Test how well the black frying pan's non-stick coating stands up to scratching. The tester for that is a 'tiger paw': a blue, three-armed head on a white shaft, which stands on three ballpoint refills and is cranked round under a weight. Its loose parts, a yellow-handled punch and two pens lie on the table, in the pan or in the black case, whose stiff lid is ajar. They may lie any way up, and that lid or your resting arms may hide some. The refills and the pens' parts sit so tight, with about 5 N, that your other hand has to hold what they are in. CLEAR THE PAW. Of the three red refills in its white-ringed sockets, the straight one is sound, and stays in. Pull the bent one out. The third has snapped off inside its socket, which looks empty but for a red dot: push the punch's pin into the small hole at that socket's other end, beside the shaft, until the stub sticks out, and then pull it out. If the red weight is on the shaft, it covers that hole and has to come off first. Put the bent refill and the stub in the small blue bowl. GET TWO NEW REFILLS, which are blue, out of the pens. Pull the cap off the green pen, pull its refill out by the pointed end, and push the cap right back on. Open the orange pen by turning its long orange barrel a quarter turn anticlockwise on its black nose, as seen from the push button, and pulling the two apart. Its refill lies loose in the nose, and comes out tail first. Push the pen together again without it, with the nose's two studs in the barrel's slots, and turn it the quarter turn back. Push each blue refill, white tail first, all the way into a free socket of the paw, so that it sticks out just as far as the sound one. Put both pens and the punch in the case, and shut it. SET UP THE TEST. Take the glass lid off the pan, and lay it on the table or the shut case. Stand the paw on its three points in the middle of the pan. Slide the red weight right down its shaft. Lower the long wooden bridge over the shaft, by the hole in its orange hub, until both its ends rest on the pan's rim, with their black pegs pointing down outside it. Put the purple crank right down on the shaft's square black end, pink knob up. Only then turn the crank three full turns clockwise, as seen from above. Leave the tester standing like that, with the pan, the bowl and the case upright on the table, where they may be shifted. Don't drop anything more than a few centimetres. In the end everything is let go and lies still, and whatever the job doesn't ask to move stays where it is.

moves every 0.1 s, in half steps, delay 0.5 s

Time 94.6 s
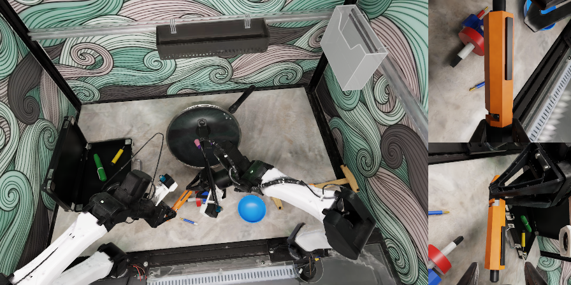C559 R477699321416553488445420526042 L461708307558581512568461438022

hold
hold
hold
R496502500
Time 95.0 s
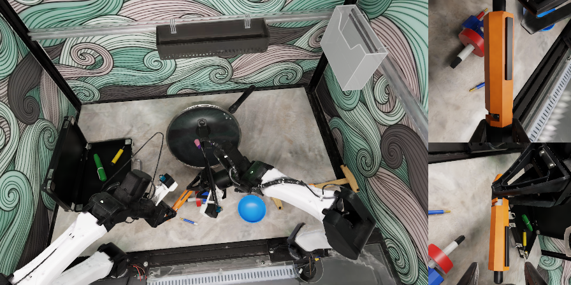C559 R477700321417554487445421526042 L462708307558581512568461438022

R492506497
R480512496
R472516494500502502500
R472516494
R474514496
R476508500
R476508500
R478508498500502502500
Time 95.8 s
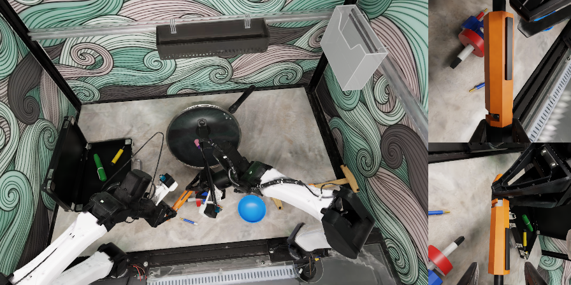C559 R475701320417554487445421526042 L462707307558581512568461438022

R482508498
R482508496
R484508497
R488506497
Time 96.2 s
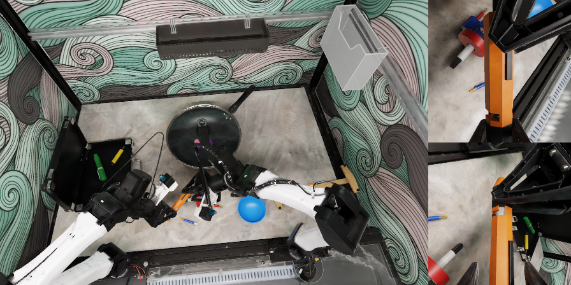C559 R472703319417554488445421527042 L462707307558581512568461438022

R492504499
R494502499
R494502499
R496502498
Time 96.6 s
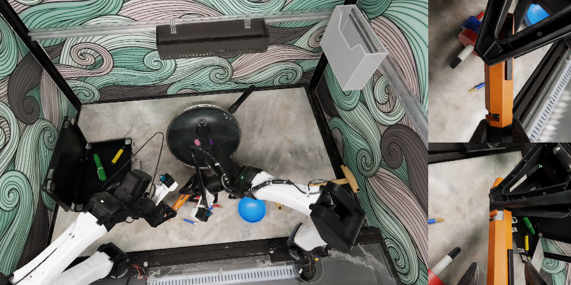C559 R470704319416553488446421528042 L462707307558581512568461438022

R496502498
R496500498
hold
hold
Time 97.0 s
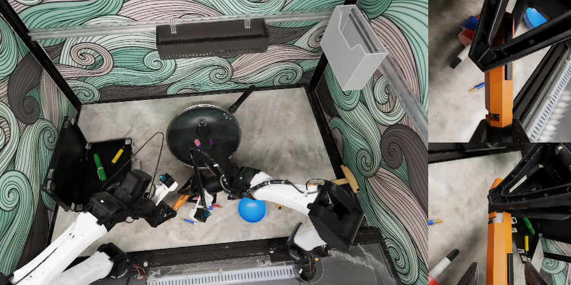C559 R469705319416553489446421528042 L462707307558581512568461438022

hold
hold
R500500500500502502460
R500500500500502502460
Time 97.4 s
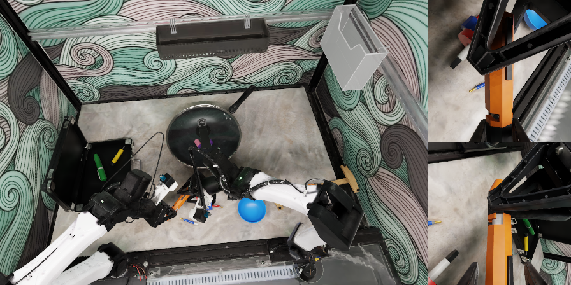C559 R469705319416553488446421528042 L462707307558581512568461438022

R500498500500500502480
R500496500500500500480
R500496500500500500480
hold
hold
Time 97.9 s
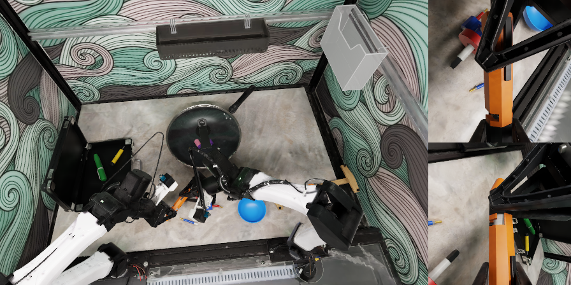C559 R469705319416553489446421528022 L462708307557581512568461438022

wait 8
R500498500504498504490 L500500500498502496490
R498498500505498508490 L500500500495502494490
R498496500515496517490 L502500498487506483490
R500498500524494528490 L502500496478508474490
R500498498531492537490 L504502494473512466490
R500496496535490539490 L507504493469514461490
R501496494537488541490 L507504489469516459490
R501494492538486543490 L505502486470516457490
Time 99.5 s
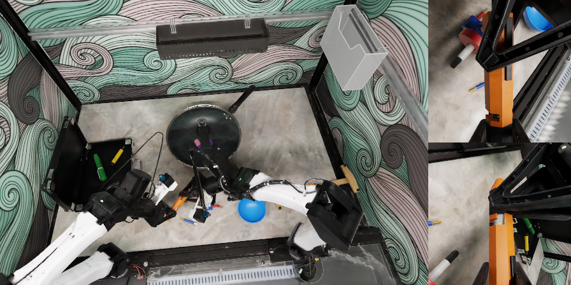C559 R468705319414550490449418526021 L461707307561579509566456440022

R499492490540484546490 L505500484468514457490
R499492488540482546490 L504500482466514455490
R501488484542480546490 L506496478464514453490
R501482484544480548490 L506490478464514449490
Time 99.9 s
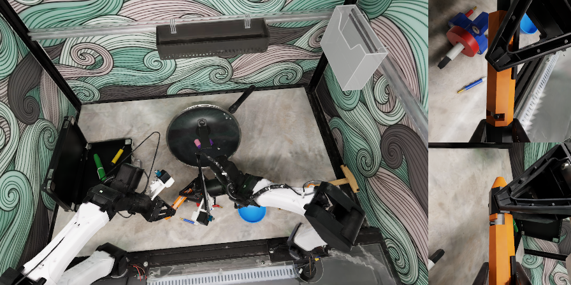C559 R469705320407536496464408513021 L461707308574568495555436446022

R504474482542482548490 L506482478468512451490
R503468484542484548490 L508474481470508453490
R505460486537488539490 L508466483479504462490
R507458489531490533490 L507466485482500470490
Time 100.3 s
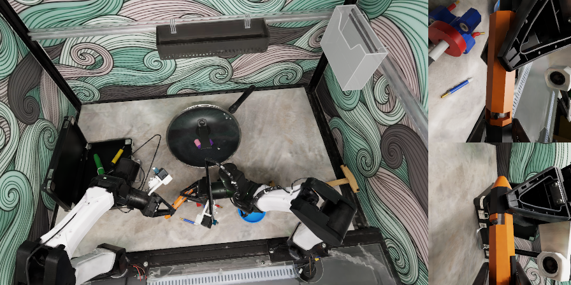C559 R468708321402520497480402497021 L461710309583552481540420455022

R507462489522494522490 L507466487488498481490
R507470491515496513490 L507474489489496489490
R507476493509498509490 L505480490490496495490
R507478493507498507490 L505482490490496497490
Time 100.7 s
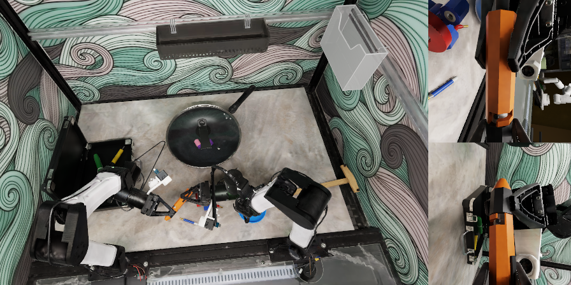C559 R468709320401507493494401486021 L461711308589537472526411463022

R505480492507498507490 L505482490490496497490
R505484492508498505490 L505486490490496497490
R505486492508498505490 L505488490490498495490
R505486492508498505490 L505490490490498495490
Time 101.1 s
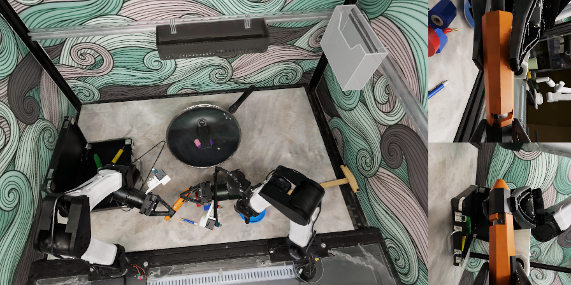C559 R468707320400503491498402482021 L461709308590533472521410462022

R504488494506498504490 L503492490490498495490
R504490494506498504490 L503494492492498497490
R503492494504498504490 L501496492494498497490
R502494496 L501498494
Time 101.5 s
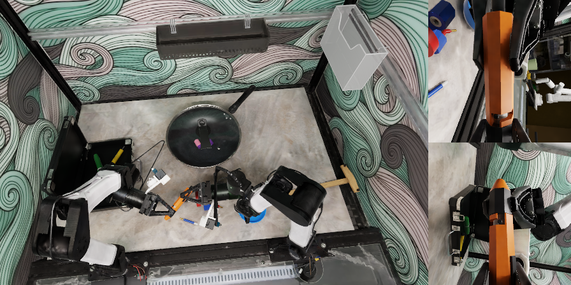C559 R468705320400503491499402481021 L461708307590533473521410463022

R500496498 L501498494
L498502496
hold
L498504498
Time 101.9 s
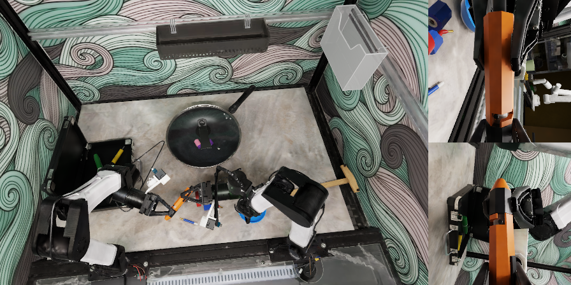C559 R468705319400502491500402480021 L462707307591531473520409464022

L498504500
L498504500
L498504500
L498504500
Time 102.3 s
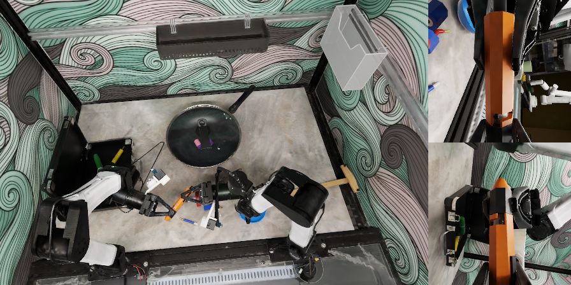C559 R468704319400501490501402479021 L462707306592529473519408466022

L498504500
L498504500
L498504500
L498504500
L498504500
L498504500
hold
L498504500
hold
R502500504500502500490 L498504498500502504490
R501498508500504500490 L499506494
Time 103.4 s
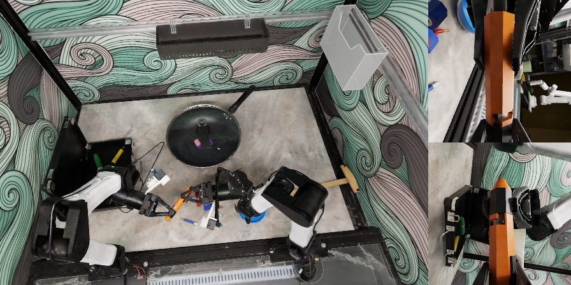C559 R468704319400500490502402479021 L462707306592529473519408466022

R504496518502508500490 L495510488496504506490
R506492527502510502490 L494514481493504509490
R506492527502510502490 L494514481493504509490
R508490529502510502490 L490516477491504509490
R509488535502512502490 L488516473491506509490
R509488537502512502490 L488518471491506511490
R511488537502512502490 L487516469491506509490
R513488539502512502490 L487516469491506509490
R511488535502510502490 L484512471493506507490
R510486529502508502490 L486510473496504506490
R511490517500502500490 L486502479500502500490
R513490513500498500490 L486500481502500498490
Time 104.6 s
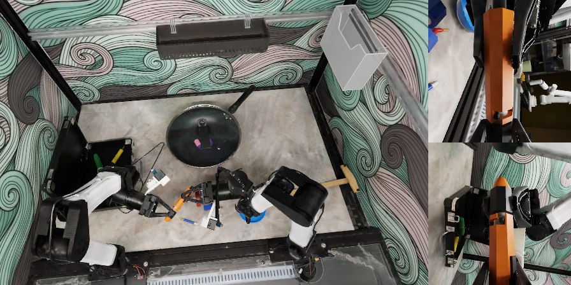C559 R469704319401501490502402479021 L462707305592529472519408466022

R513492513 L485498483
R511492509500496500490 L489496485
R508494503 L495494490
R506494503 L497494490
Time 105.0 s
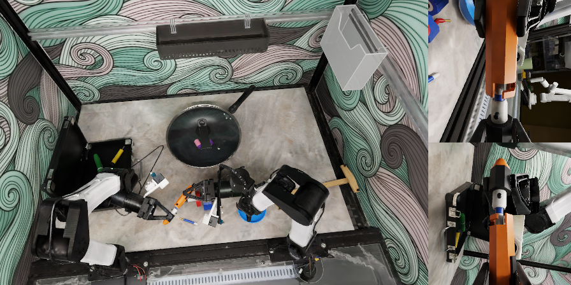C559 R470704322400500491502402478021 L459709303591530472521408467022

R504496504 L499494492
R503496506 L499494492
R503496506 L499494492
R503496508 L499494494
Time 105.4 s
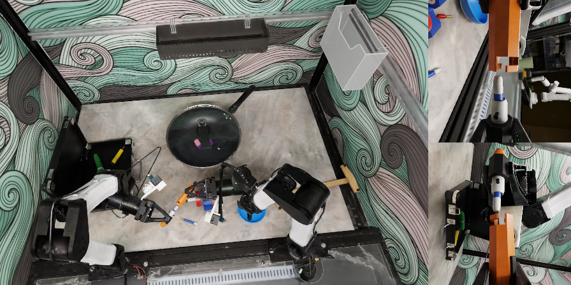C559 R472703323401500490503403477021 L458709302591531472521408466022

R501496506 L498494496
R500500504 L500496498
R500504502
R500506502
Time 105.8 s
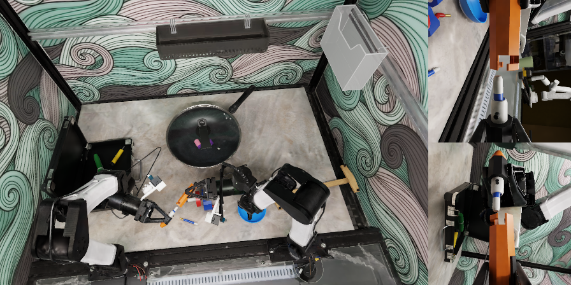C559 R472703322401500489503403477021 L458709301591531471520408466022

R500504500
hold
hold
hold
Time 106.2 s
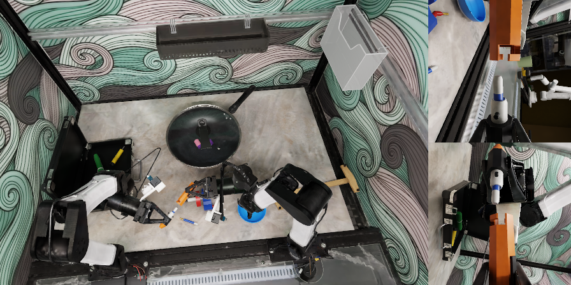C559 R472702323401500489503403477021 L458708301591530471520408466022

hold
R504500494498500498490 L500504504502496502490
R509500491496498496490 L497506508503494506490
R516502479491494491490 L494516518508486519490
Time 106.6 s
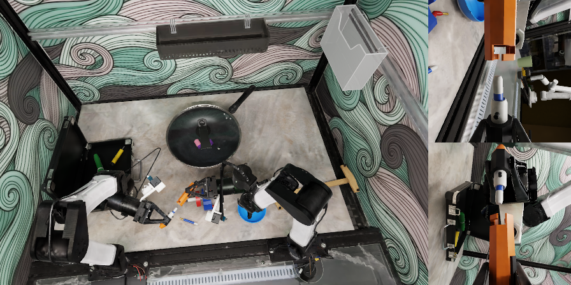C559 R472703323401501489502402478021 L458708301591530471520408466022

R523510468485490487490 L490524527512480529490
R525520466483490485490 L487534535513474537490
R523528470483492483490 L484540543512470543490
R516530479485494485490 L484546549510468545490
R511528487489496489490 L483546553510466547490
R509526493493498491490 L483544557512464547490
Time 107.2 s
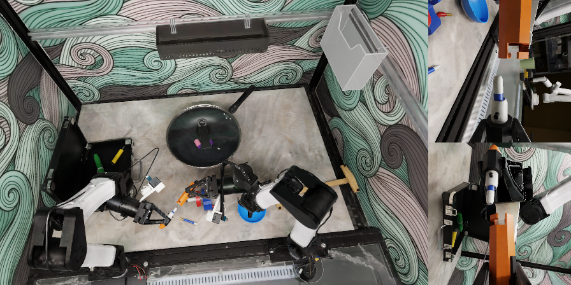C559 R473700321401501488502402479021 L457709301590536477527411464022

R509524493493498493490 L481542559514462547490
R507522493495500494490 L479538562516460548490
R507522493494500496490 L478536564518460548490
R504518494496500496490 L478536566520460546490
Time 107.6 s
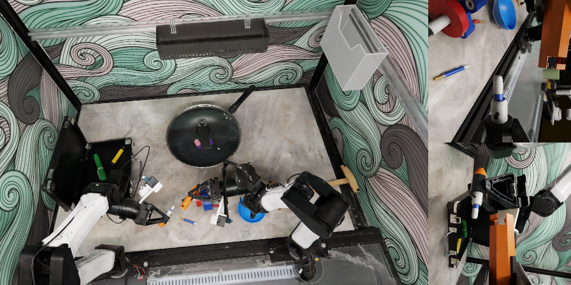C559 R475700318401504484498401483021 L455713304583555491548420464022

R502510498 L476534568522458546490
R500506500 L476530570524456546490
R500504500 L476526572526456546490
R500504500 L476522574528456545490
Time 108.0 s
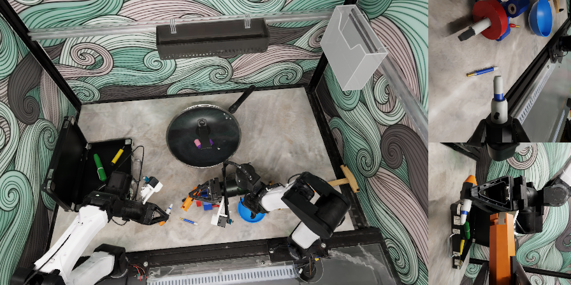C559 R476702318401506484496401485021 L454719307569572503570435469022

R500504500 L473522576530454545490
R500504500 L473522576530454545490
R500504500 L475518576530454543490
L477516576531456541490
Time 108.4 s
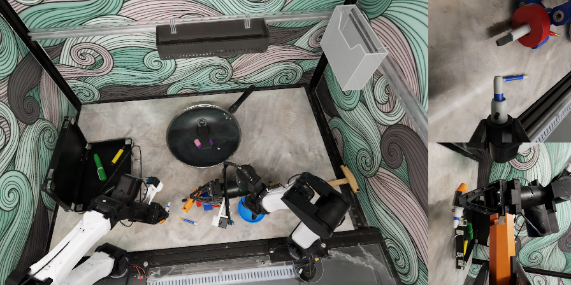C559 R476703318402506484496401486021 L451725310549586514586455476022

L479512577533458539490
L488516573528466528490
L496520572523472518490
L504514565509480509490
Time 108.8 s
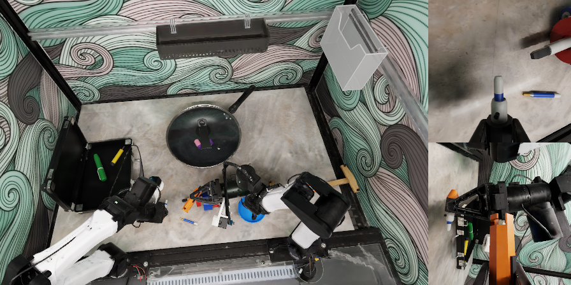C559 R476703318402507484495401486021 L448732314520595525598482488022

L511506559496486502490
L515488558484490497490
L516480548472494494490
L513480531462500495490
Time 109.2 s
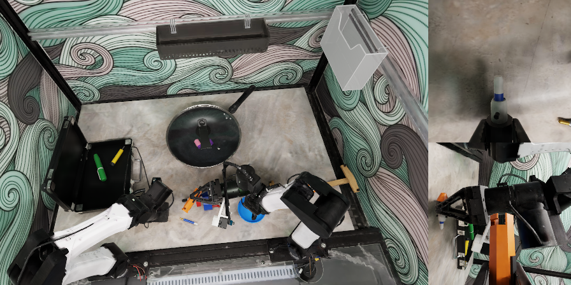C559 R476703318402507484495401486021 L444739317500596527600501499022

L509486517456502498490
L503488506452504498490
L502488502450504500490
L498488500452504500490
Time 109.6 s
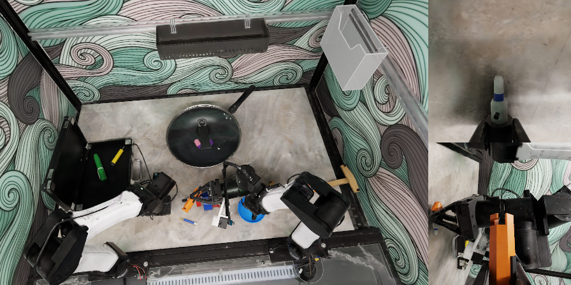C559 R476703318402507484495401486021 L445739323498598518600501505022

L500490500454504500490
L498494496466504499490
L497496494476504500490
L497494488488502501490
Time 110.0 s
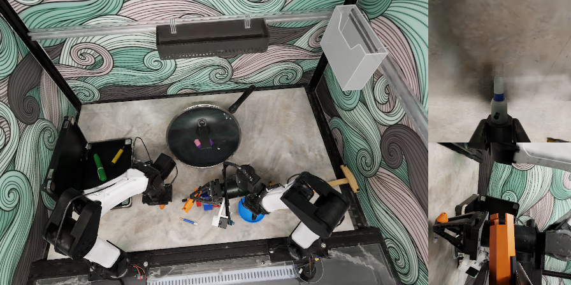C559 R476703318402507484495401486021 L446737326500600494600500506022

L497496486496502504490
L500494482504500502490
L498492474512500503490
L499492468520500504490
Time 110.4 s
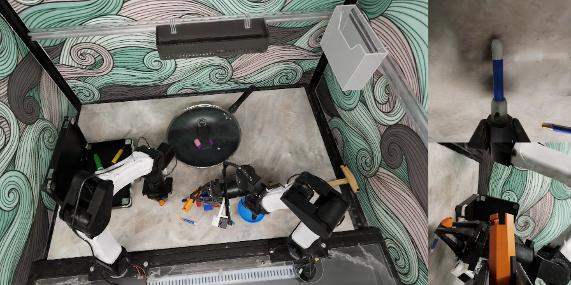C559 R476703318402507484495401486021 L446735326501597476600500505022

L504496476530498503490
L505502484536496501490
L505508488540494503490
L505508492542494504490
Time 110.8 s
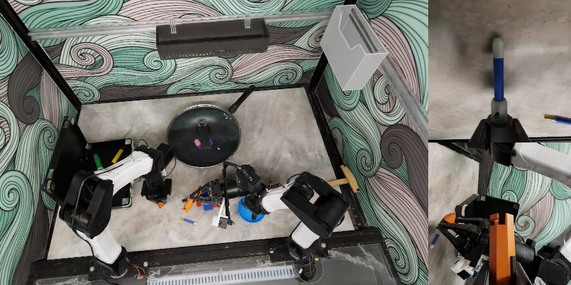C559 R476703318402507484495401486021 L445734322501596473600500504022

L506506497542494504490
L505502512534492503490
L506492519528490502490
L506488523522492502490
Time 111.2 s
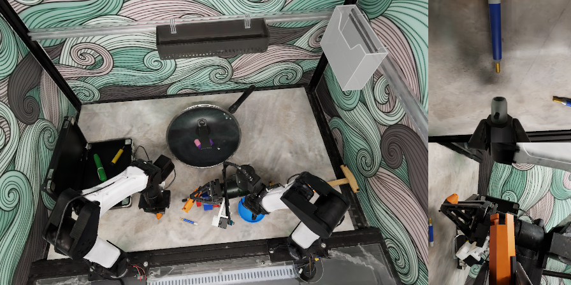C559 R476703318402507484495401486021 L445734311501599484600499502022

L503484516518494502490
L501484512516494501490
L497486508514494503490
L496488506510496505490
